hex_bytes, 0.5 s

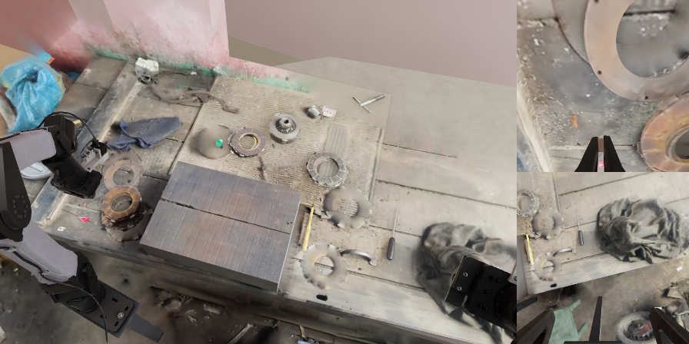R 338 538 126, 21 88 43, 89 2 -46, 92. L -441 831 443, -1 100 5, 95 3 -30, 7. Camera 861, 0 85 52, 100 0 0

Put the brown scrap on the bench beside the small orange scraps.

8008008008008008000007F38088897F280A803FFF
